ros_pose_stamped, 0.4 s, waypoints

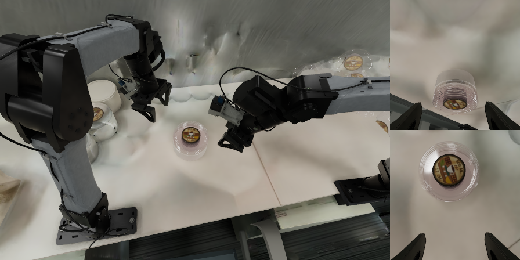R 187 54 132, 27 42 -87, 85 -53 1, 73. L 296 252 132, -16 -22 -96, 85 -52 -2, 79. Camera -101 220 594, 55 -13 -82, -14 -99 7
right_pose: {position: {x: 0.1865, y: 0.0540, z: 0.1316}, orientation: {x: -0.844, y: -0.470, z: -0.227, w: 0.122}}
right_gripper: {position: 0.0734}
left_pose: {position: {x: 0.2963, y: 0.2517, z: 0.1316}, orientation: {x: 0.864, y: 0.484, z: -0.124, w: 0.057}}
left_gripper: {position: 0.0794}

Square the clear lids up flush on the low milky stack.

right_pose: {position: {x: 0.1766, y: 0.0505, z: 0.1441}, orientation: {x: -0.841, y: -0.470, z: -0.234, w: 0.129}}
right_gripper: {position: 0.0737}
left_pose: {position: {x: 0.3058, y: 0.2567, z: 0.1372}, orientation: {x: 0.863, y: 0.492, z: -0.102, w: 0.054}}
left_gripper: {position: 0.0796}
